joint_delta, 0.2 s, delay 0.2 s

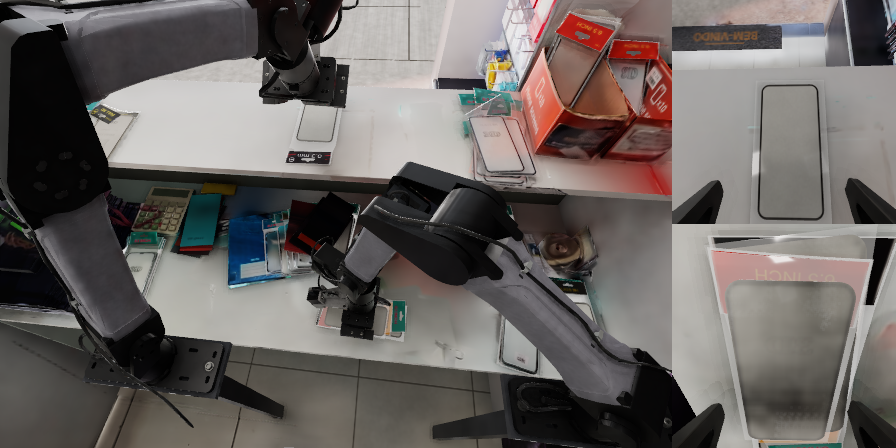R joints 60 151 76 -15 0 -26, 180 8 30, 0 -1 -100, 100 -7 0, 91. L joints -29 108 92 -42 -17 -24, 443 124 415, 59 2 -81, 0 -100 -2, 91. Camera -71 0 804, 53 10 -84, 12 -99 -5

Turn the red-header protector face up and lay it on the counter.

R503520513521502513501 L500500500500500500501
